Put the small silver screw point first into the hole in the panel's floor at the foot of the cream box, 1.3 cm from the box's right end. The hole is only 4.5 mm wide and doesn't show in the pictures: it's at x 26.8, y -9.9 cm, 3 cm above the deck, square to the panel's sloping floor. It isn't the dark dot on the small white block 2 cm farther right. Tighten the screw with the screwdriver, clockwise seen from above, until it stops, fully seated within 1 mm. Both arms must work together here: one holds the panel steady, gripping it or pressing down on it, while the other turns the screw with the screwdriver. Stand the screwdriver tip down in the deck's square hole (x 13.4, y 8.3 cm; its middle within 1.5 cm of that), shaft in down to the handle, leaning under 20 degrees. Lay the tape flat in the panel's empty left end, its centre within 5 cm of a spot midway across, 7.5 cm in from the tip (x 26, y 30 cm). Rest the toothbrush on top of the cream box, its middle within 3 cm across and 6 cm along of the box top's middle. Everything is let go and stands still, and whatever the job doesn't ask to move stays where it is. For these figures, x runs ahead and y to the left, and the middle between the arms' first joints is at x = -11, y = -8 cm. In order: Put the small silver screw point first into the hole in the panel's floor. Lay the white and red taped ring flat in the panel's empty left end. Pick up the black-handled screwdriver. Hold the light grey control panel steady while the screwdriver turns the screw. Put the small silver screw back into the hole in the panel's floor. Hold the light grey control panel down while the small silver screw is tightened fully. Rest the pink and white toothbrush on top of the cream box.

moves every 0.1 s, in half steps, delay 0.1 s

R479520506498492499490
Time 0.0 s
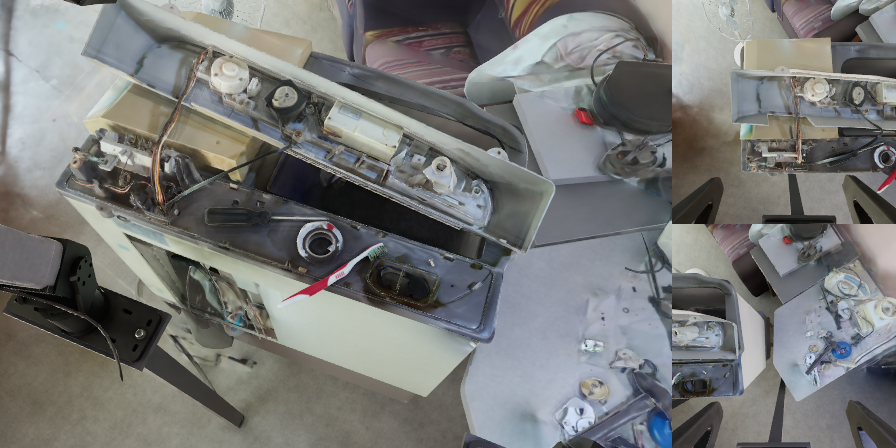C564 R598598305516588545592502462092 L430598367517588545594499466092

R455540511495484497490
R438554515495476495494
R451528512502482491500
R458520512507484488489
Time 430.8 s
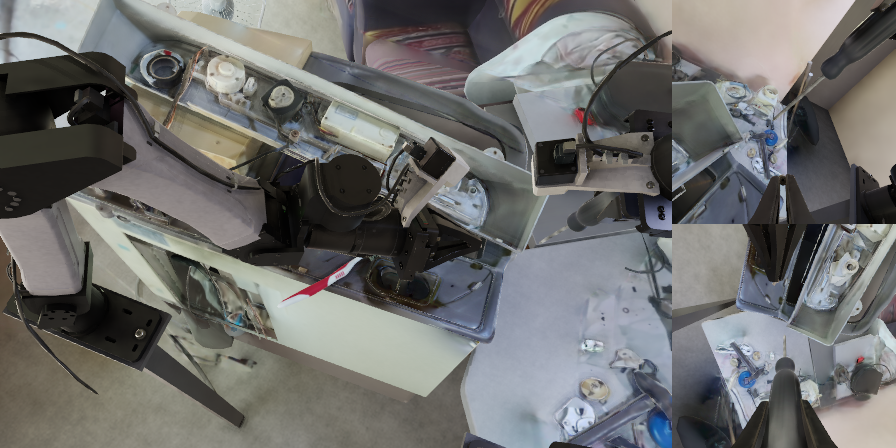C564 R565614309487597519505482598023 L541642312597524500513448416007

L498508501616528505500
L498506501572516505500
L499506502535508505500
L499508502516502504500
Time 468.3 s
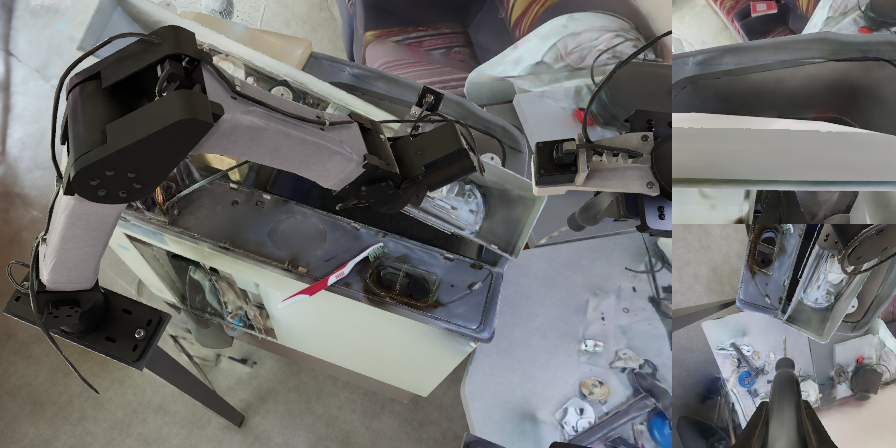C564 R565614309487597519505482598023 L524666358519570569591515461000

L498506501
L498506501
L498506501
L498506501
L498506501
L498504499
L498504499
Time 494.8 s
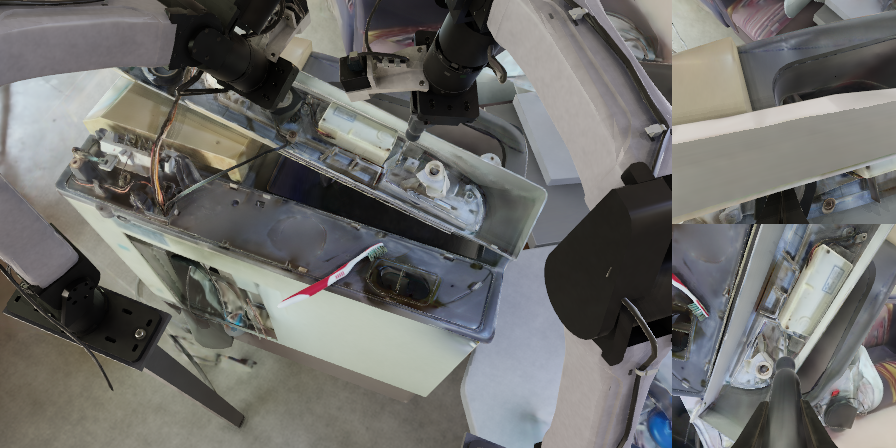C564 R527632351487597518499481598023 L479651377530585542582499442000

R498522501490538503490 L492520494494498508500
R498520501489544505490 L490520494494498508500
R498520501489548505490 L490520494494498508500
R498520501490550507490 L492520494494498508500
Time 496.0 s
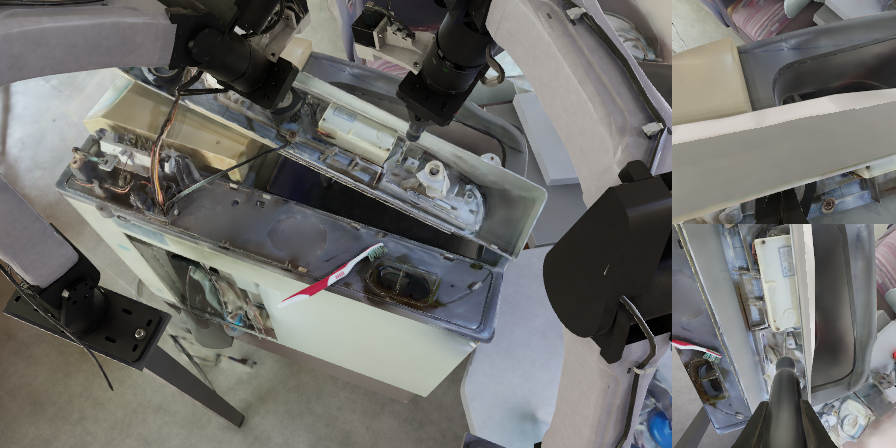C564 R527633351488597519556491582023 L479651377530585542582499442000

R499518496494504500490 L490520494494498508500
R499518496 L490520494494498508500
R499518496 L492520494494498508500
R499518496 L490520494494498508500
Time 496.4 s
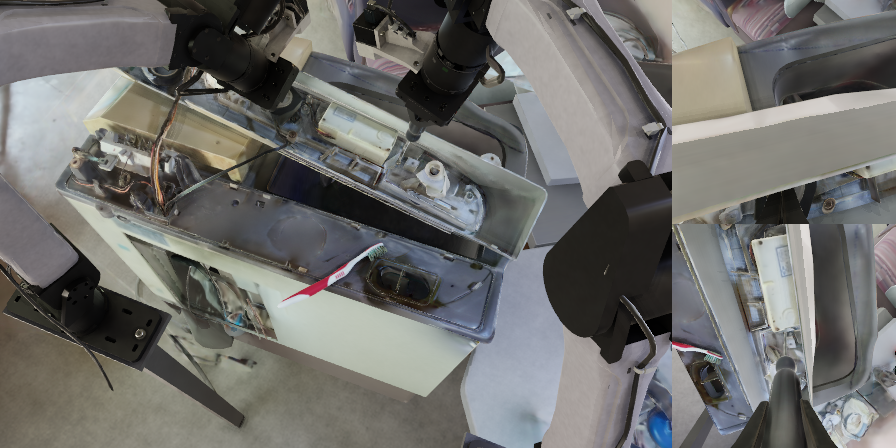C564 R527633351488597519558491581023 L479651377530585542582499442000

R499518496 L490520494494498508500
R499518496 L490520494494498508500
R497518497 L490520493494498508500
R497518497 L490522493494498508500
R499518496 L490522494494498508500
R499520498492512500490 L490522493494498508500
R499522498488526503490 L490520494494498508500
R500522500489536505490 L490520494494498508500
R500522500488542508490 L490522494494498508500
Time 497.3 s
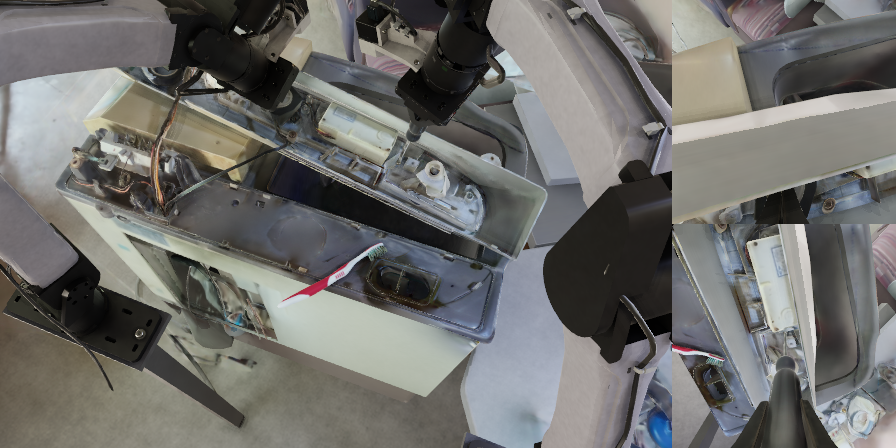C564 R527633352488597519563493577023 L479651377530585542582499442000

R500522500488546508490 L492522492494498508500
R502522499488548508490 L490520494494498508500
R499522498489536505490 L490520494494498508500
R499522498491522505490 L490520494494498508500
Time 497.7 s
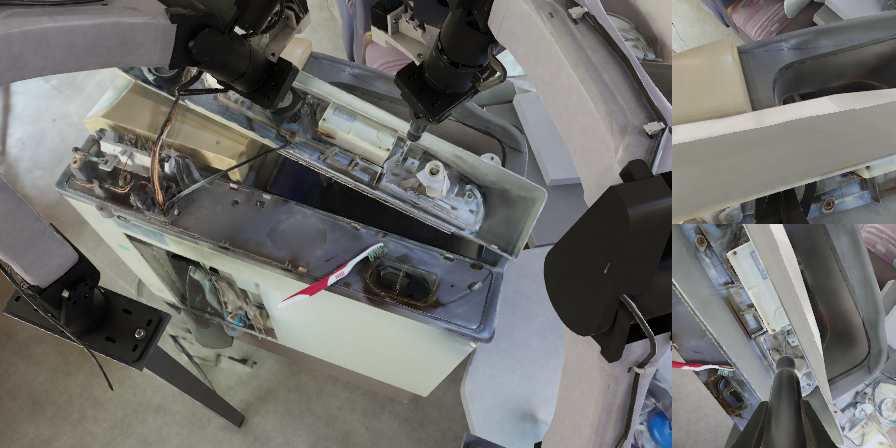C564 R528633352488597519578498563023 L479651377530585542582499442000

R498522499492512502490 L490520494494498508500
R498522499492506500490 L492520494494498508500
R498522499494504500490 L490522493494498508500
R498522499494502500490 L490520493494498508500
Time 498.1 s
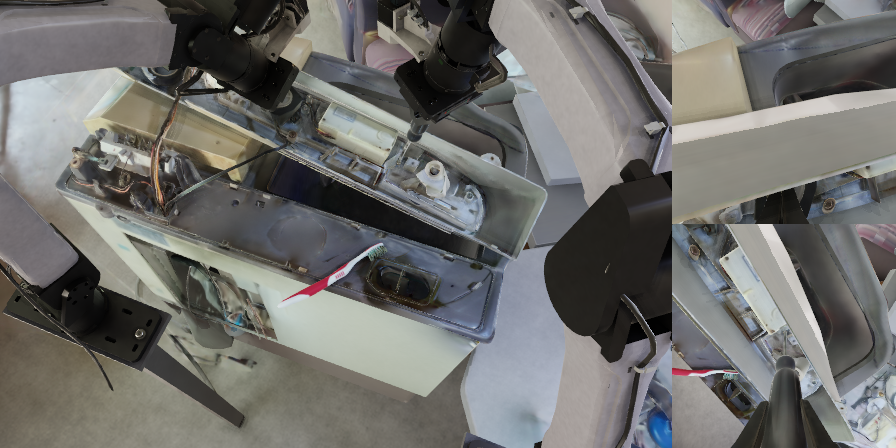C564 R528633352488597519582499557023 L479651377530585542582499442000

R498522499494500500490 L492522492494498508500
R498522499494500500490 L492520494494498508500
R498522499494500500490 L490520494494498508500
R498522499494500500490 L490520494494498508500
R498522499494500500490 L490522493494498508500
R498522499494500500490 L490522493494498508500
R498522499494500500490 L490520494494498508500
R498522499492514502490 L492522494494498508500
R498522499489526505490 L490522494494498508500
R499522498487538506490 L490520494494498508500
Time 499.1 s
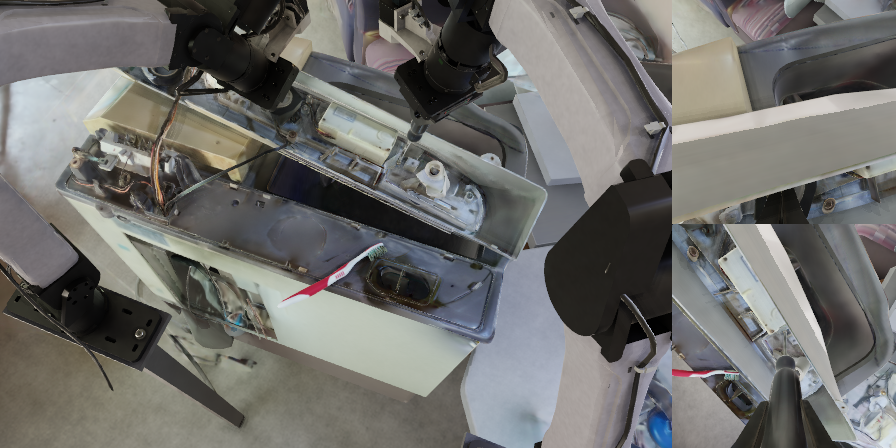C564 R528633352488597519584500555023 L479651377530585542582499442000

R499522498488544508490 L490520494494498508500
R499522498488548510490 L492522492494498508500
R499522498486550510490 L492520492494498508500
R499522498486552510490 L492520494494498508500
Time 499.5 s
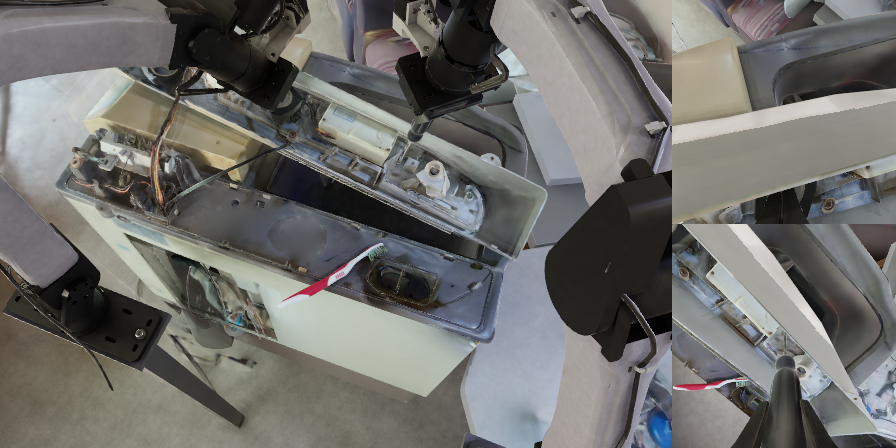C564 R528633352488597519592504540023 L479651377530585542582499442000

R499522498486552510490 L490520494494498508500
R498522499490538507490 L490520494494498508500
R496522499491526507490 L490520493494498508500
R496522501493514504490 L490520493494498508500
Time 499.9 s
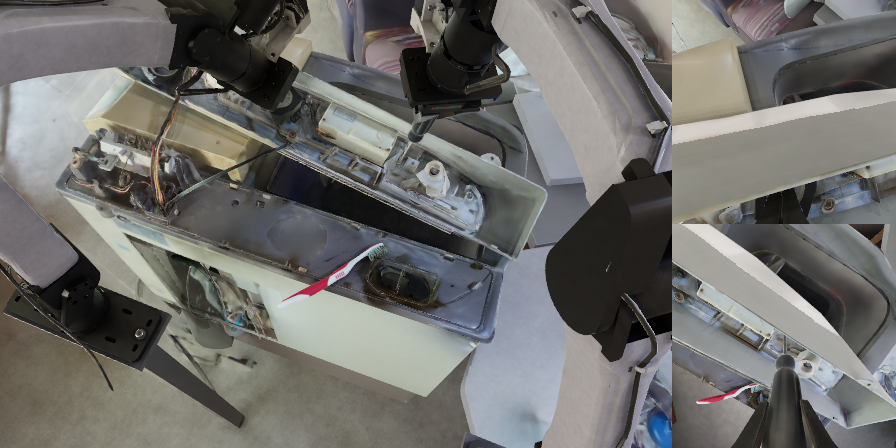C564 R529633351488598518598509517023 L479651377530585542582499442000

R496522501495508504490 L490520494494498508500
R495522504496504501490 L492520492494498508500
R495520504 L492522492494498508500
R495520504 L490520494494498508500
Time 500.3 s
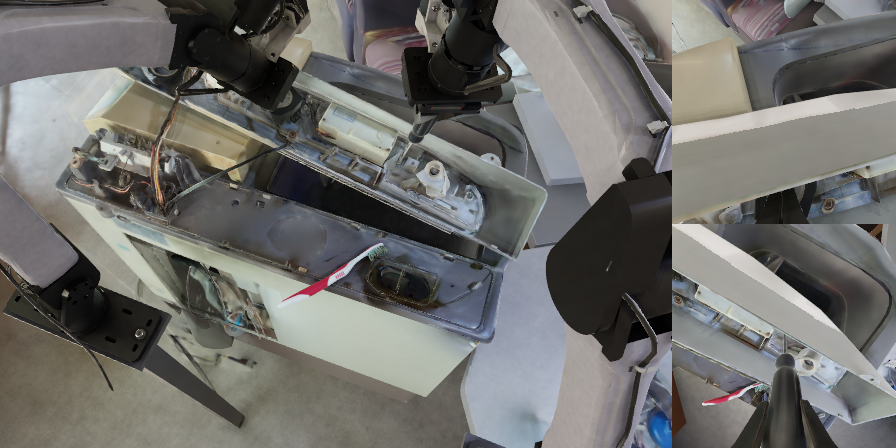C564 R529633351488598517599510513023 L479651377530585542582499442000

R494520508 L490522494494498508500
R493518512 L492520494494498508500
R492516517 L490520493494498508500
R493516521 L490520493494498508500
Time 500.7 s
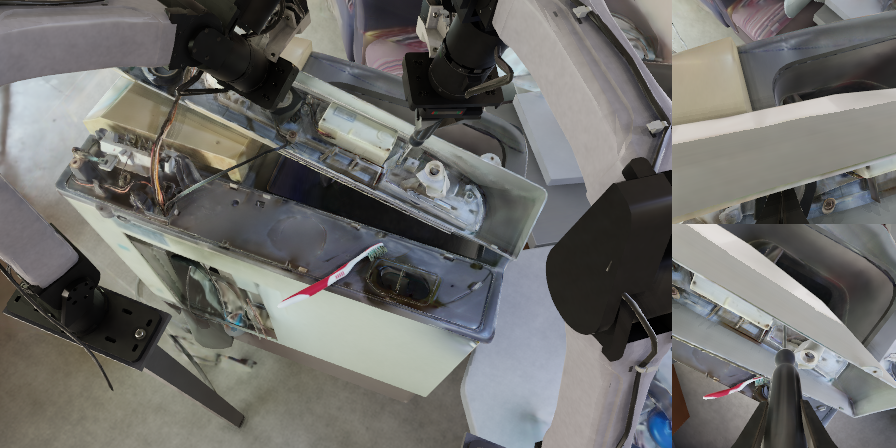C564 R529634348488598514599510512023 L479651377530585542582499442000

R492514525507502502490 L490522494494498508500
R492514529509502502490 L490520494494498508500
R490512532511502503490 L492520492494498508500
R491512536511502503490 L490522493494498508500
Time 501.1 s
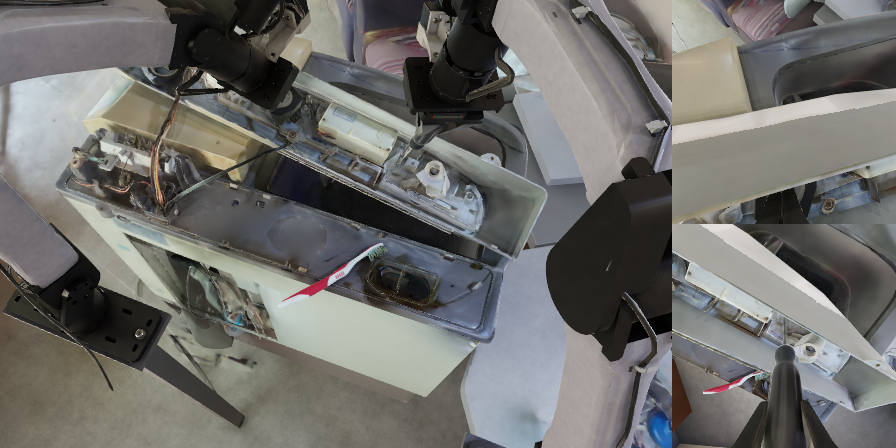C564 R529634346488599511599511512023 L479651377530585542582499442000

R490510538513500503490 L490520494494498508500
R489508543515500502490 L490522493494498508500
R490508544515500502490 L492520494494498508500
R500500500500500500490 L490522494494498508500
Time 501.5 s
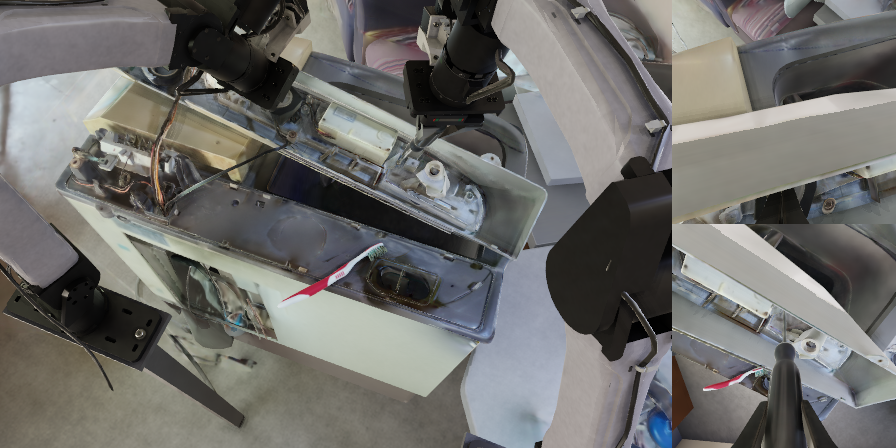C564 R529635345488599509599511511023 L479651377530585542582499442000

R500500500 L490520494494498508500
R500500506 L490520494494498508500
R497496513506500500490 L492522492494498508500
R498492521511500501490 L492522492494498508500
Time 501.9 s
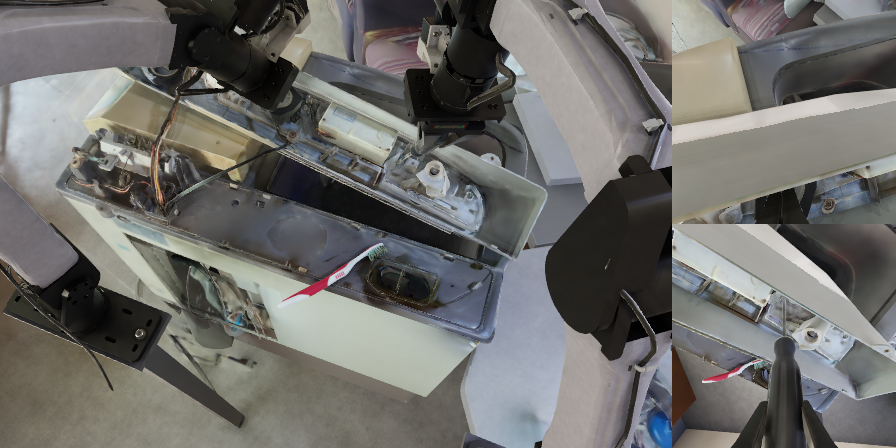C564 R530636342489599503599511511023 L479651377530585542582499442000

R497490528513500501490 L490520494494498508500
R497488532517500501490 L490520494494498508500
R495486535517500501490 L490520494494498508500
R495486535517500501490 L490522493494498508500
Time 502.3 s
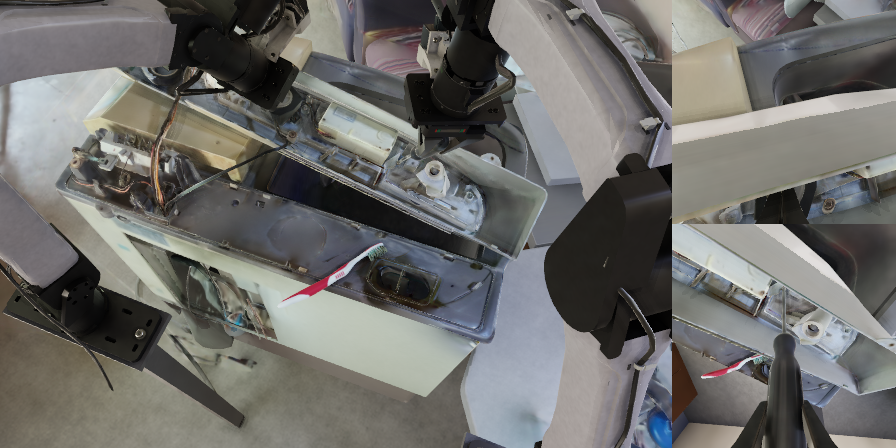C564 R530636341489599500599511511023 L479651377530585542582499442000

R496490528515500500509 L490520493494498508500
R498494521511500501500 L490520493494498508500
R498494521511500501500 L492522494494498508500
R496494522511500501500 L490520494494498508500
R497492526513500501500 L490520494494498508500
R496490530515500502500 L492520494494498508500
R495488535517500501500 L492520492494498508500
R494486539519502501500 L490520494494498508500
R495484543521502502500 L490520494494498508500
R495482547523502502500 L492520494494498508500
R494480552524502504500 L492522492494498508500
R494480554526502503500 L490520494494498508500
R493478558528502504500 L490520494494498508500
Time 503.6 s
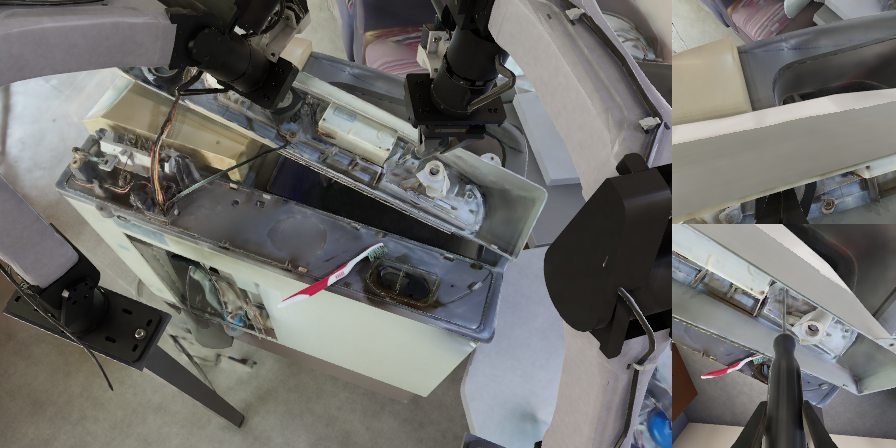C564 R530636341489599500599511511024 L479651377530585542582499442000

R492476560530502504500 L492520494494498508500
R489476565533502505500 L490522493494498508500
R488474570535502505500 L490520494494498508500
R490472574537502506500 L490520494494498508500
R489470580537502506500 L492520494494498508500
R488470584539502506500 L492522492494498508500
R487470587541502507500 L490520494494498508500
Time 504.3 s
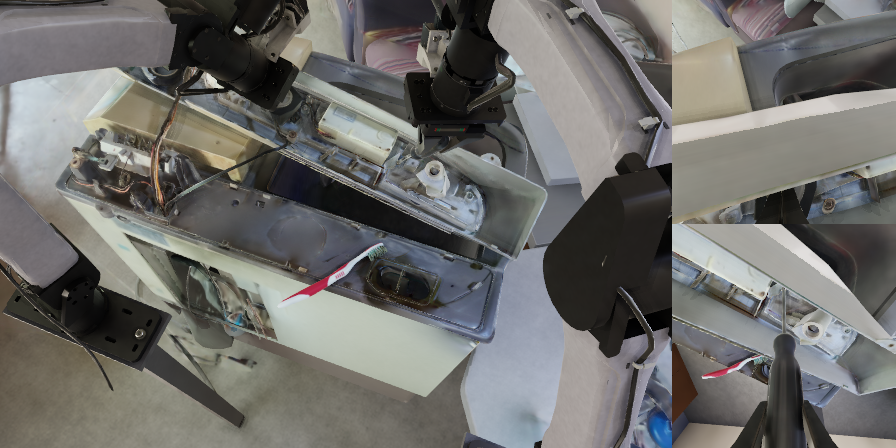C564 R530636341489599500599511511024 L479651377530585542582499442000

R489472586541502507500 L490520494494498508500
R490472588543502506500 L490520494494498508500
R490472588543502506500 L492520494494498508500
R490472588543502506500 L490520494494498508500
R490472588543502506500 L492520494494498508500
R490472588543502506500 L490522493494498508500
R489472586543502506500 L490520494494498508500
R489472586543502506500 L492522492494498508500
R489472586541502507500 L492520492494498508500
R489472586541502507500 L490520493494498508500
R489472586541502507500 L490520494494498508500
R489472586541502507500 L490520494494498508500
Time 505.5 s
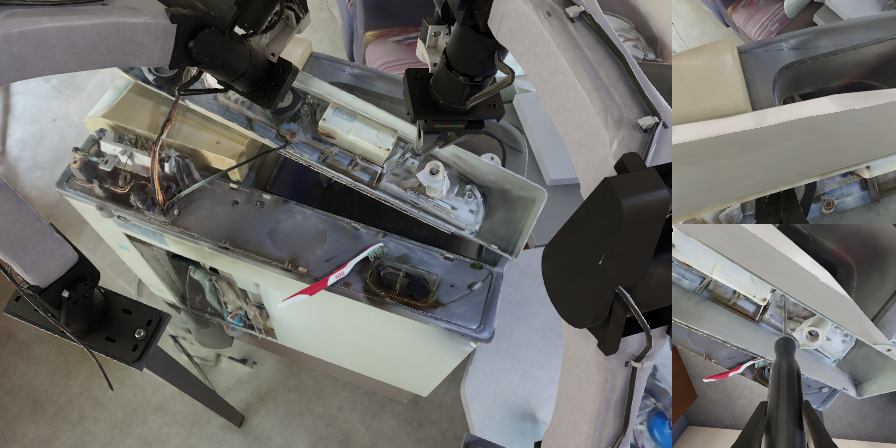C564 R530636342489599502599511511024 L479651377530585542582499442000

R489472586541502505500 L490520494494498508500
R490472584541502505500 L490522493494498508500
R490472584541502505500 L492520492494498508500
R490472582541502505500 L492520494494498508500
R491474579539502506500 L490520494494498508500
R491474577539502506500 L490520493494498508500
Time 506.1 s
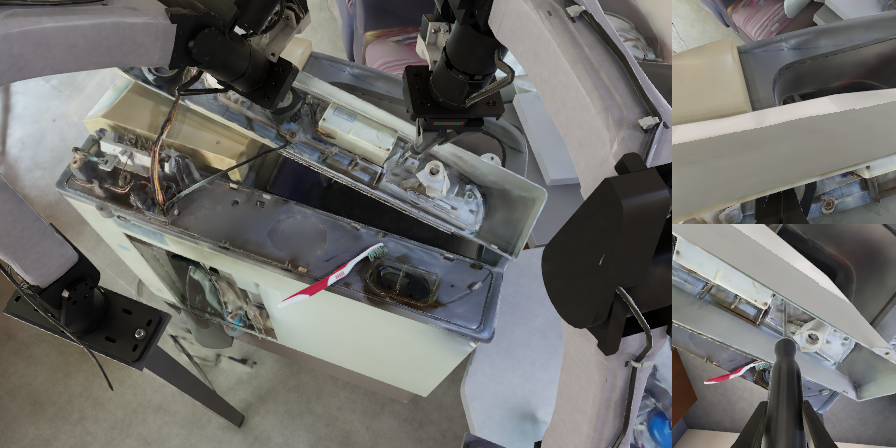C564 R529635343488599504599511511024 L479651377530585542582499442000

R491474577539502506500 L490522493494498508500
R491476577537502506500 L492520494494498508500
R491476577537502506500 L490520494494498508500
R491476577537502506500 L490520493494498508500
R490476576537502506500 L490522493494498508500
R490476576537502504500 L490522493494498508500
R490476576537502504500 L492520492494498508500
R490476576537502504500 L490522494494498508500
R492476575537502504500 L490520493494498508500
R491476573537502504500 L490522493494498508500
R491476573535502505500 L490520493494498508500
R491476573535502505500 L490520493494498508500
R491476573535502505500 L490522493494498508500
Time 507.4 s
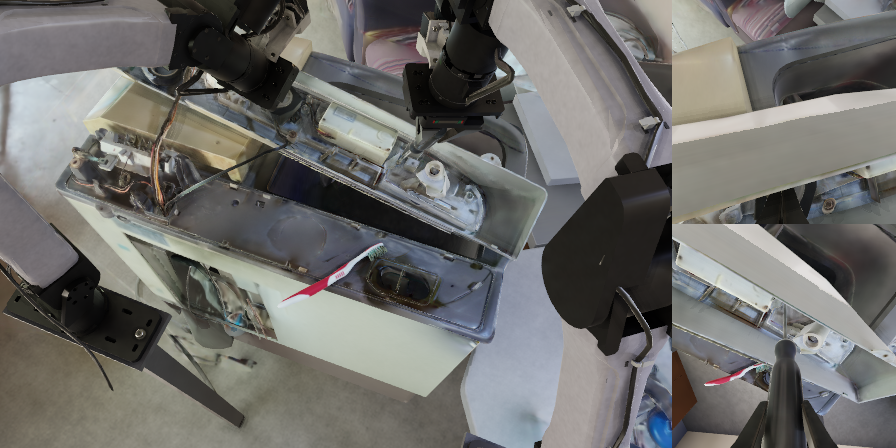C564 R529635344488599505599511511024 L479651377530585542582499442000

R491478571535502505500 L490520493494498508500
R491480565531502506500 L490522493494498508500
R492484554526502505500 L490520493494498508500
R493486541520500505500 L492520494494498508500
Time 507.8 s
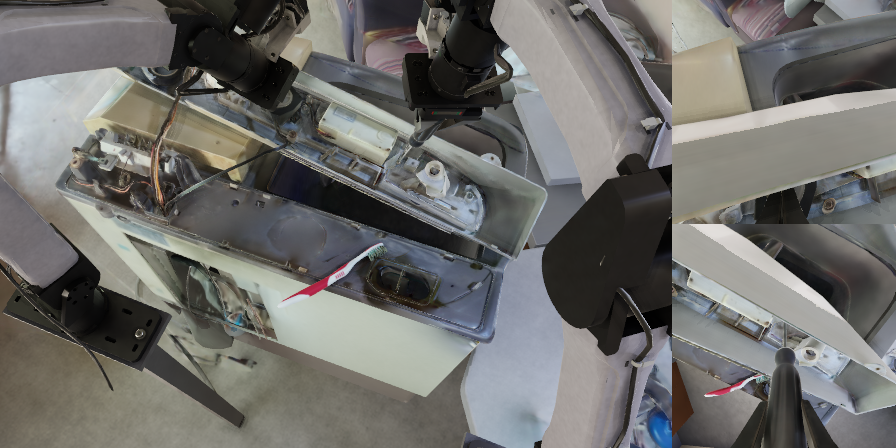C564 R529634349488598512599511511024 L479651377530585542582499442000

R492490531516500504500 L492520492494498508500
R492490523513500503500 L490520494494498508500
R493492519509500504500 L490520493494498508500
R494494510507500502500 L490522493494498508500
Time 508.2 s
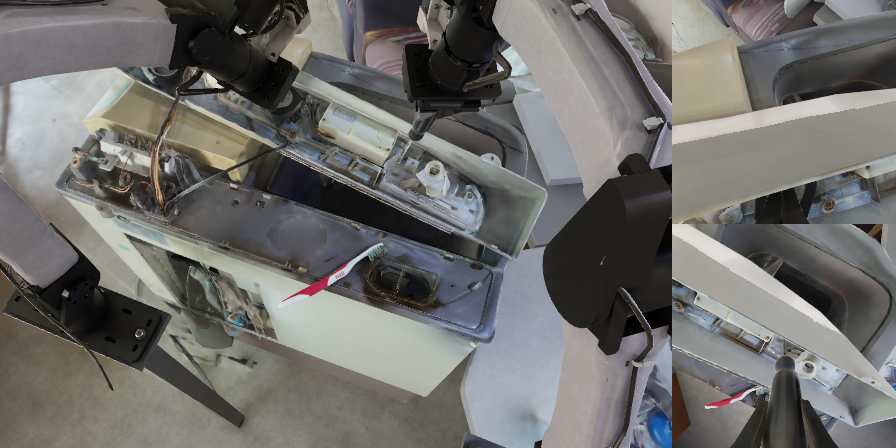C564 R529633352487598518599511511024 L479651377530585542582499442000

R495494504 L492522492494498508500
R496496499 L490520493494498508500
R497498497 L490522493494498508500
R498498494 L490520494494498508500
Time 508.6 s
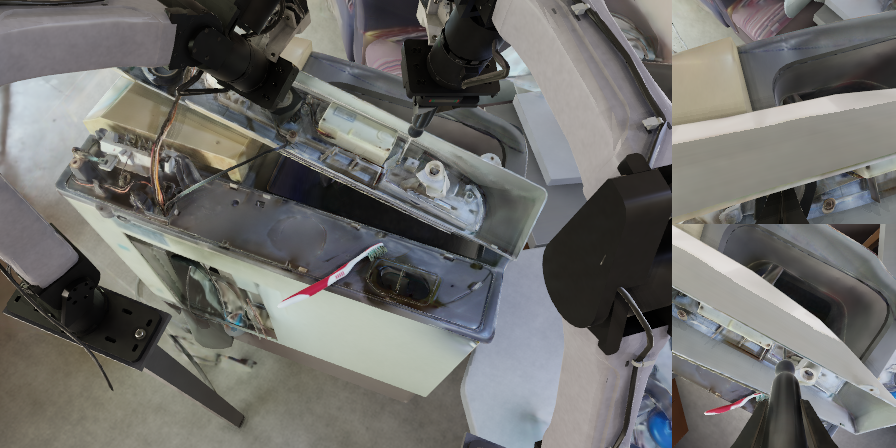C564 R529633354487597521599511511024 L479651377530585542582499442000

R500498494 L490522493494498508500
R500498494 L490520493494498508500
R500498494 L492522492494498508500
R500498492 L492522492494498508500
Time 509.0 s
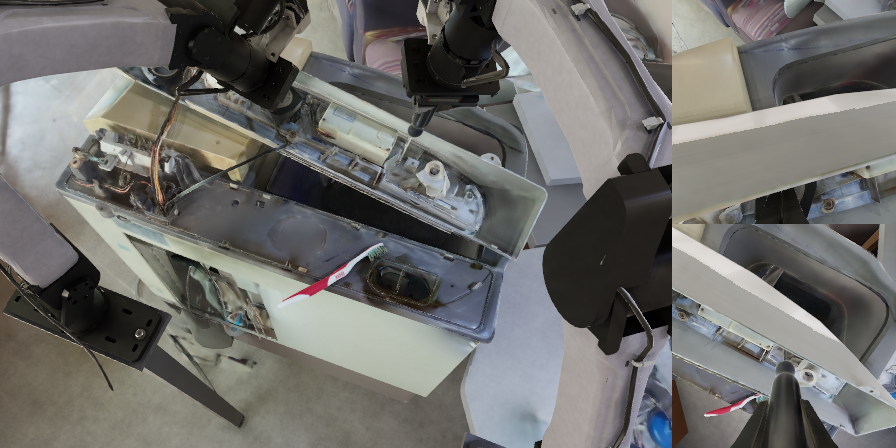C564 R529633354487597521599511511024 L479651377530585542582499442000

R500498494498498501490 L490520493494498508500
R502498493 L490520493494498508500
R502498493 L490522493494498508500
R500498492 L490520493494498508500
R498498492 L490520493494498508500
R500498494 L490520493494498508500
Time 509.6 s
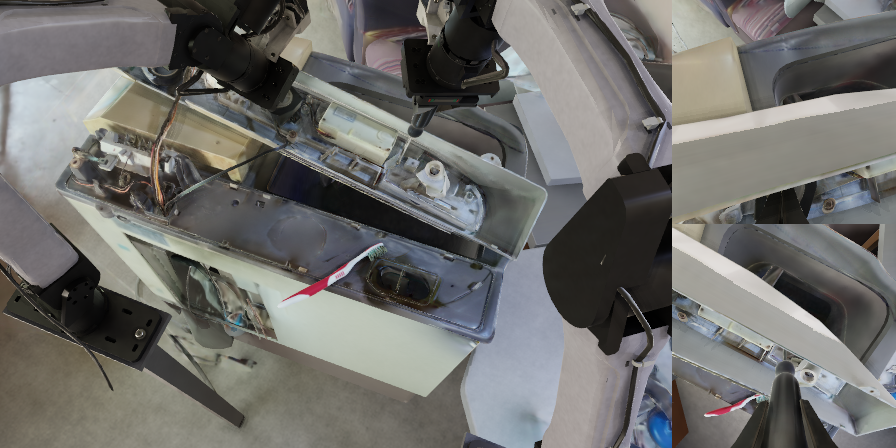C564 R529633354487597521599511511023 L479651377530585542582499442000

R500498494 L492520494494498508500
R500498494 L490520493494498508500
R498498494 L492520492494498508500
R500498494 L490520493494498508500
R500498494 L490520494494498508500
R500498494 L492520494494498508500
R498498494 L490520493494498508500
R499498496 L490520493494498508500
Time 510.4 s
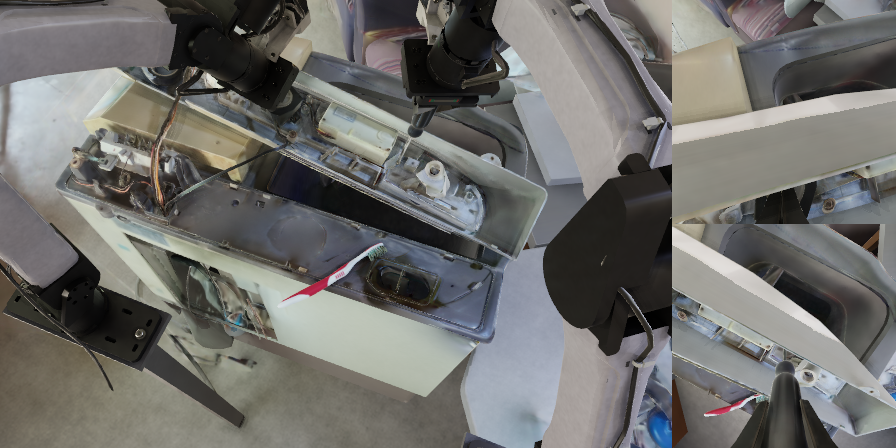C564 R529633354487597521599511511023 L479651377530585542582499442000

R499498496 L490522493494498508500
L490520493494498508500
L490520493494498508500
L490522493494498508500
L490522493494498508500
